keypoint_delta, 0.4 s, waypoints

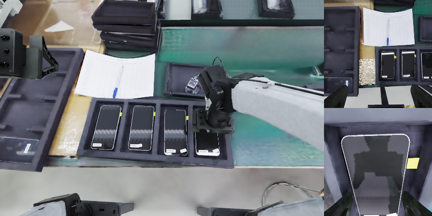R 143 540 207, -1 100 3, 100 1 -7, 74. L -259 252 228, 3 88 47, 100 -1 -5, 92. Camera 572, -1 88 47, 100 2 0

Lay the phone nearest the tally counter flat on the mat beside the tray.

R499501499492500500509500499
